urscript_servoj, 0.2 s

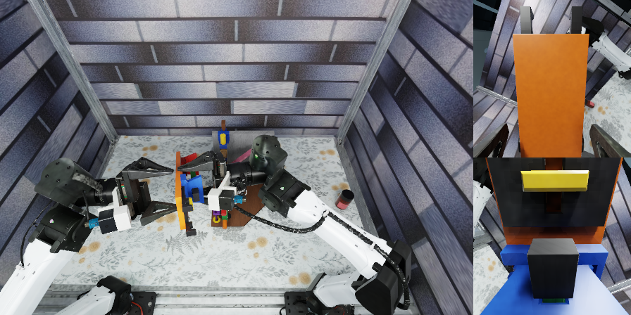R joints 45 78 76 8 -58 -57, 168 59 441, -22 97 6, 48 5 88, 66. L joints -21 50 64 -3 69 53, 138 83 457, -1 -100 7, -47 -6 -88, 83. Camera -122 -53 875, 64 0 -77, 0 -100 0
servoj([0.7848, 1.3541, 1.3218, 0.1441, -1.0079, -0.9923]) # right
rq_move(77) # right
servoj([-0.3707, 0.8736, 1.1163, -0.0518, 1.2009, 0.9164]) # left
rq_move(30) # left

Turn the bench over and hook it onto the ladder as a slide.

rq_move(188) # right
servoj([-0.4278, 0.8929, 1.1201, -0.0712, 1.1250, 0.9461]) # left
rq_move(27) # left
